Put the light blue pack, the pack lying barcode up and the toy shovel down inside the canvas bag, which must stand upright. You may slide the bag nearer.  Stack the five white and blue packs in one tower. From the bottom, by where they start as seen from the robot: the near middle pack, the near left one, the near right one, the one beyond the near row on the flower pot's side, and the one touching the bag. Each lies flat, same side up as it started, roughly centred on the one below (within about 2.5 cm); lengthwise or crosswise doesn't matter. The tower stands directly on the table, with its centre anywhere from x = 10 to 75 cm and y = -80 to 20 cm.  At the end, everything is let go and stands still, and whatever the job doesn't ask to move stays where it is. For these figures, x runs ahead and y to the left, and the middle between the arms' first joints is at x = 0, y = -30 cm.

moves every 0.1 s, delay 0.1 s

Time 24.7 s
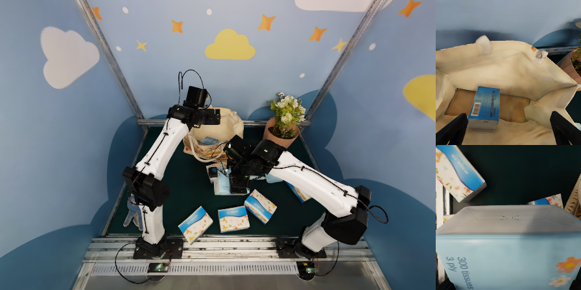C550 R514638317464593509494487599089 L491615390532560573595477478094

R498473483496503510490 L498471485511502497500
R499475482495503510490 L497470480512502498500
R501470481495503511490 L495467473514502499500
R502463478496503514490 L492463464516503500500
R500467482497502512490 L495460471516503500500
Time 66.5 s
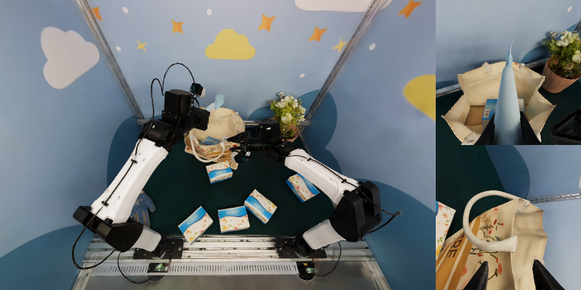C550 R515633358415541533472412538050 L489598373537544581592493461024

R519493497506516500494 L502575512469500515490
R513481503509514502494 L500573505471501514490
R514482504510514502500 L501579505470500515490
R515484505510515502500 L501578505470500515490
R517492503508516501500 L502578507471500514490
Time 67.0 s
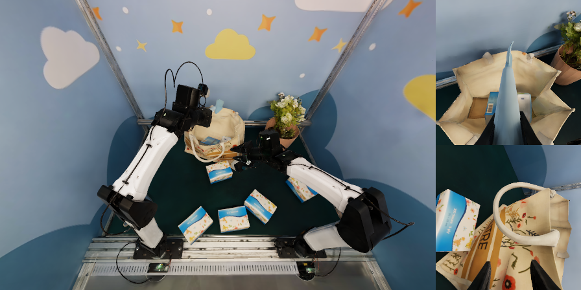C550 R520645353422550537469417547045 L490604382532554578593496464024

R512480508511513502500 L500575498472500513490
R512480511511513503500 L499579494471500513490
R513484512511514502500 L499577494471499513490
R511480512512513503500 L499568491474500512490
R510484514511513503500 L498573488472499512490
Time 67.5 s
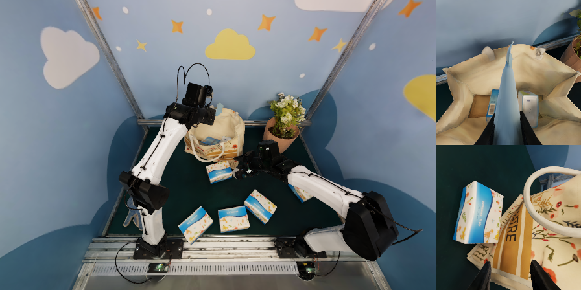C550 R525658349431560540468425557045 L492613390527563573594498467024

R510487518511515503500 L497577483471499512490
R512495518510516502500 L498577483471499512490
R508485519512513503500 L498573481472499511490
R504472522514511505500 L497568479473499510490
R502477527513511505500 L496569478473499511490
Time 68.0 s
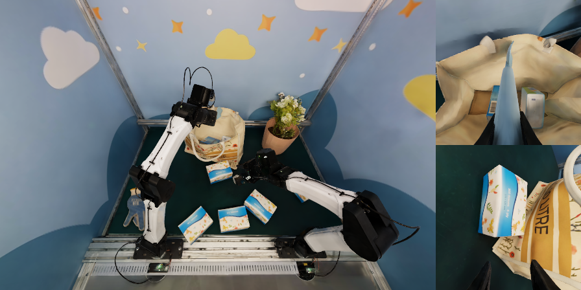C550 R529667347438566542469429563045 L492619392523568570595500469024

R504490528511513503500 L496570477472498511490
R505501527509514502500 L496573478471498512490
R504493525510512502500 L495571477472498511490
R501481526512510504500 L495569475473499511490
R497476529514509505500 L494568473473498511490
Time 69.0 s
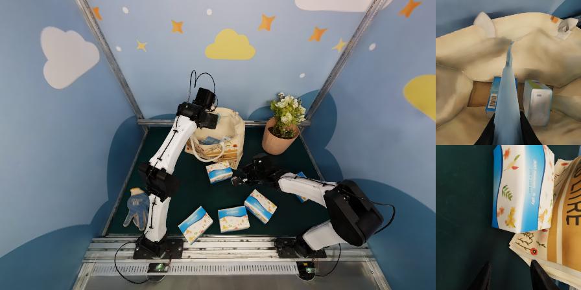C550 R532682350446571545472435570045 L492628393518575564596501472024

R496475525513507505500 L492564471473499511490
R496471524513506505500 L493565472474499511490
R496468524514505506500 L494563472474499511490
R496468523514505506500 L494562471474499510490
R496469523514505506500 L494564471473499511490
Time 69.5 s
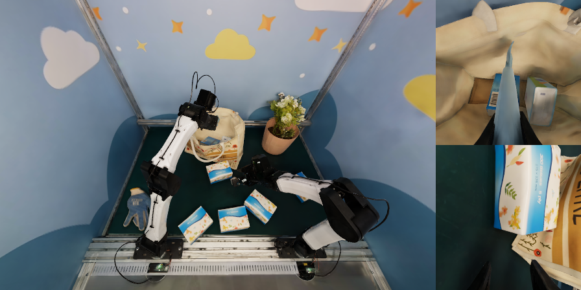C550 R532683350447572545472435571045 L491632393515578561596502474024

R496469523513505505500 L495562470473499510490
R496469523513505505500 L495557470475500509490
R496469523513505505500 L495553469476500509490
R496469523513505505500 L496550469477500509490
R495469522513504506500 L496550469477500508490
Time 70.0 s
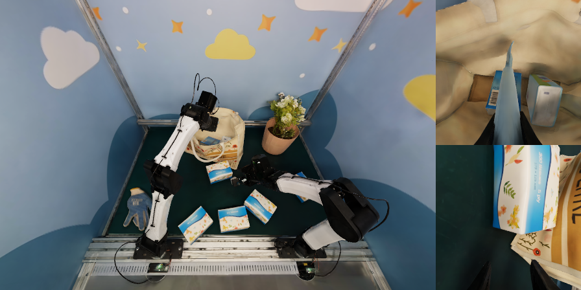C550 R532683351448571547473434570045 L491634394513579559597503475024

R495471519511503506500 L496550468476501508490
R495474515509502505500 L495548469477501508490
R496479511507501504500 L494541471480501508490
R498486506504501502500 L493528474484501506490
R499495502 L493515478488501504490
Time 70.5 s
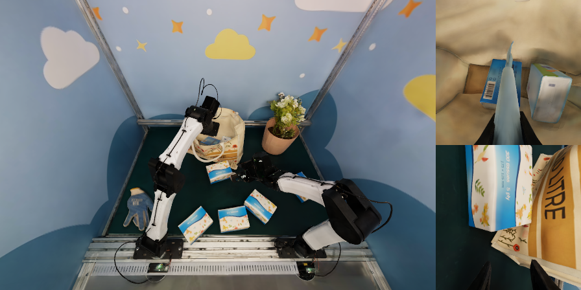C550 R530675356446563555478426564045 L491645389509587548596505474024

L493508483492500503490
R500503499 L494505487494500502490
R500503498 L495503491496500502490
R500503498 L497501494497500501490
R500503498 L497500495
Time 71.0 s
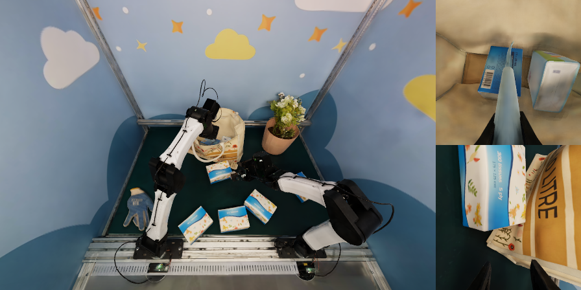C550 R530675356446563556479426563045 L490646387507590543596505474024

R500503498 L497500496
R500503498 L498499497
R500503499 L498500497
R500502499 L499499497
L499500498
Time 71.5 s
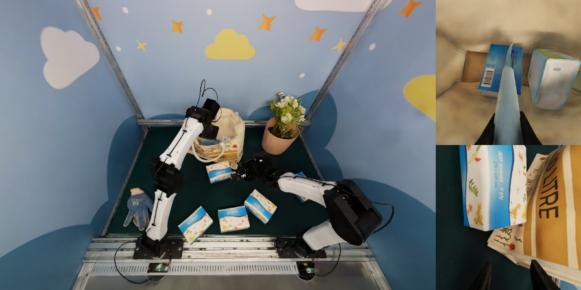C550 R531675356446564555478426564045 L490646386507590543596505474024

hold
hold
hold
L500499500500500500523
L499499500500500500523
L500500501500500500519
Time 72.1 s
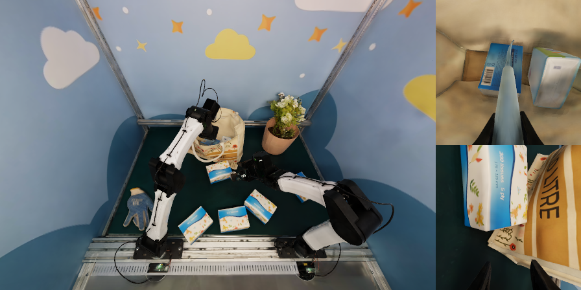C550 R530675356446564555478426564045 L489647384506592540596505473046

L502498505
L503497507503500499500
L503499506503500499500
R495508506502500501500 L507486510508502496500
R490515512503500502500 L510474514513505492500
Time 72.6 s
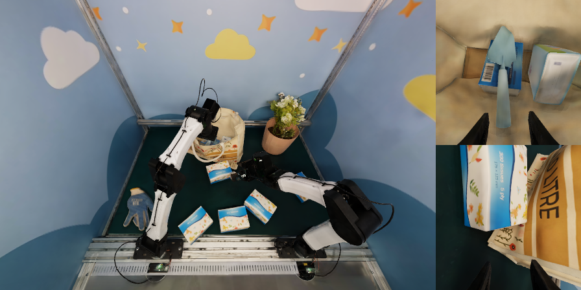C550 R530675356446564555478426564045 L490646385507591542596505473046

R487523514503500502500 L509459512517506490500
R487523513503500502500 L508444507520507489500
R490512512504501502500 L505441505520506490500
R491507512504501503500 L502437500520506490500
R492507512504501502500 L499441496519505490500
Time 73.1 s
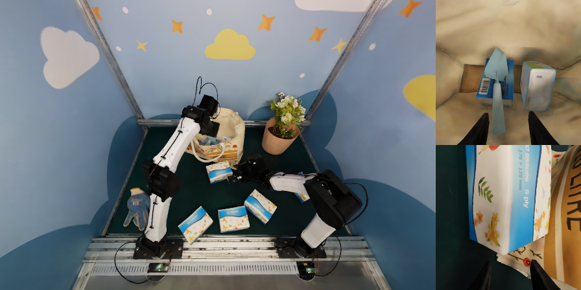C550 R526686359446564554478427564045 L493633387520581556595499468046

R493512511503502502500 L497445493518505490500
R491512505 L495446486518505490500
R488509502501502500500 L493445480518504490500
R487505500 L493448476517504491500
R483502498 L491460474515504494500
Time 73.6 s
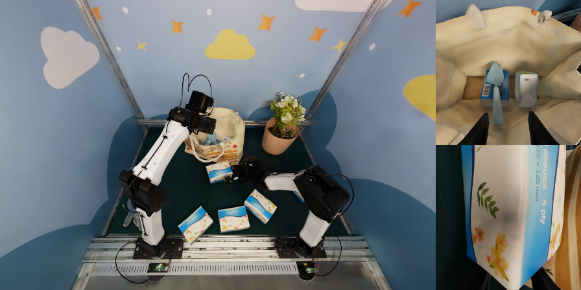C550 R522690359447564555478427564045 L491619378530569566593494464046

R480503495 L489475474512503496500
R478503493 L487493470508503499509
R477502492 L487502469506503501509
R481502494 L487504468505504502500
R483502495499502501500 L488504467505504502507
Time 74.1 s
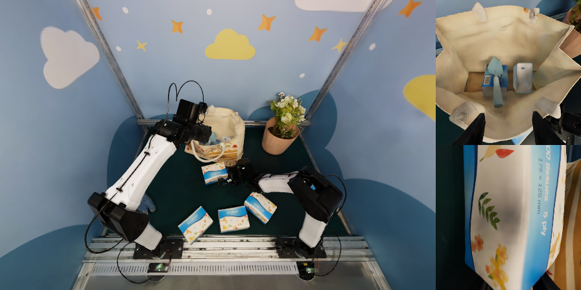C550 R514690357447564556478426564045 L486621366531569566592495462054

R484503495 L488505466505505502507
R483504494 L489508465504505502500
R488505495 L492505473505504502500
R488506494 L495507473503505502508
R487505494 L496510470502505503508
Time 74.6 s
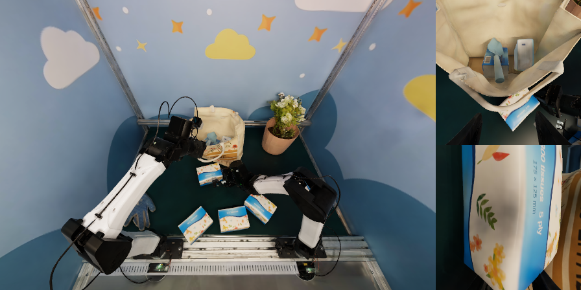C550 R508690355447563556479426564045 L480627353530570564591498459064

R484505492 L494515465500505504505
R487506493 L494511471501505503500
R487506493 L493512470499505504509
R487506494 L492517466496505506509
R484507492 L491523460494505507505
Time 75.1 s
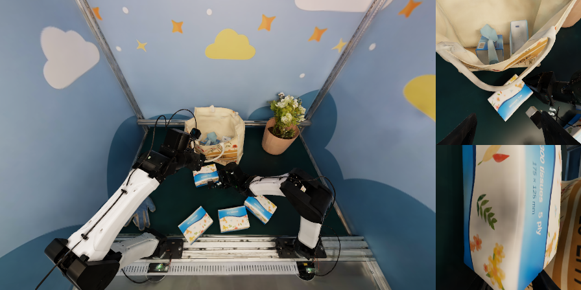C550 R501689352447563557480426564045 L479634340531574559589499454077

R486507492 L491520465494504507500
R487507492 L490520465493504507509
R486507493 L489522463492504508509
R483507491 L488527458490505509505
R486507492 L488523464492504508500
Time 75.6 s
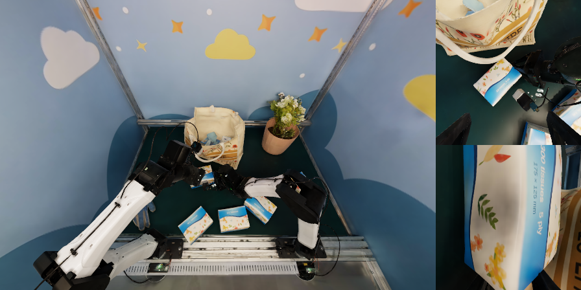C550 R494690349447563557480425563045 L477641326530582549586500448086

R486507492 L487522464492503509508
R486507492 L487523462490503510508
R483507491499500498500 L486527457488504511500
R486507492 L485522465490502509500
R485507492 L484522463489502509500
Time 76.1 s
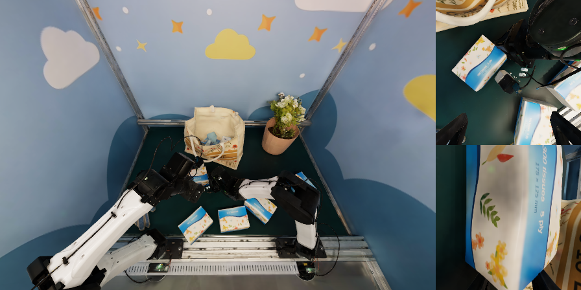C550 R487689346447563556479426563045 L476649313525590536582501443094

R484507492 L484521460489502509500
R481507491499500499500 L484524455487503510500
R486506492 L481523452486504511500
R493506495500499500500 L479522452485503512500
R499506499 L480519455486503512500
